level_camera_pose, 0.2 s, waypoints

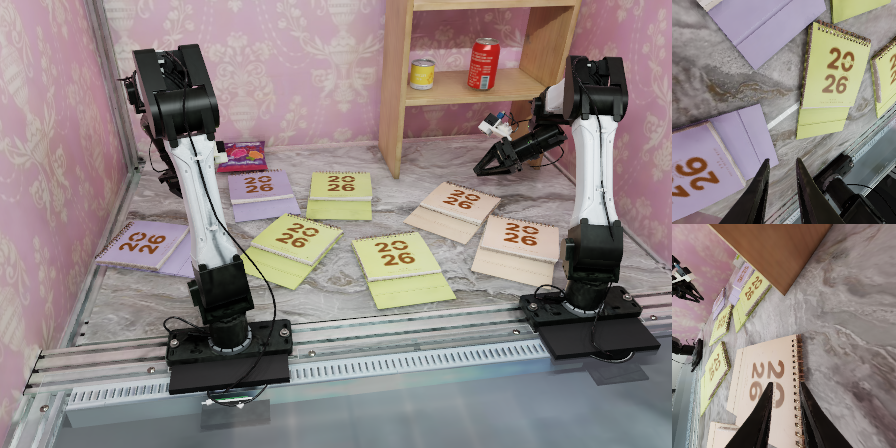R 352 595 1137, -84 54 5, 44 62 65, 28. L -258 549 905, 37 93 -5, 85 -37 -38, 28. Camera 657, 0 55 83, 100 0 0
R588649534416554505544562565028 L436637476537593495585463462028

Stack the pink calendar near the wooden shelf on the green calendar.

R587650533417555505545563564028 L436637476538592494585463463029
